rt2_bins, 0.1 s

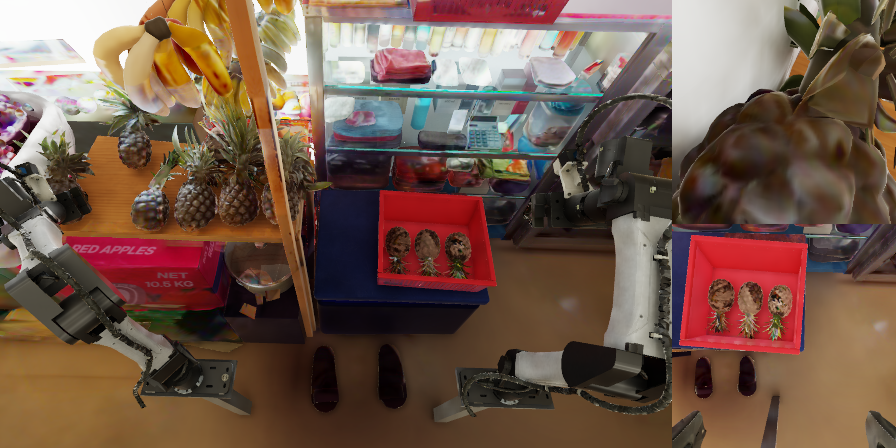R 283 -412 939, 49 1 -87, 3 -100 1, 93. L 358 699 837, 75 33 -58, 44 -90 6, 86. Camera -154 16 1555, 55 2 -84, 3 -100 0

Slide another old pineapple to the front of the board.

0 128 128 128 128 128 128 0 128 128 128 128 128 128 129
